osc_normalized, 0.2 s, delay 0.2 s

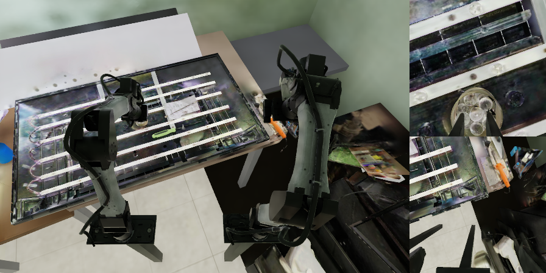R 273 -274 296, 43 0 -90, 2 -100 1, 92. L 458 227 39, 42 -2 -91, -2 -100 2, 20. Camera -171 -22 881, 53 -3 -85, -1 -100 2

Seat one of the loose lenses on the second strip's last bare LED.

[0.000, 0.000, 0.000, 0.000, 0.000, 0.000, -1.00, -0.001, 0.008, 0.000, 0.000, 0.000, 0.000, 0.55]
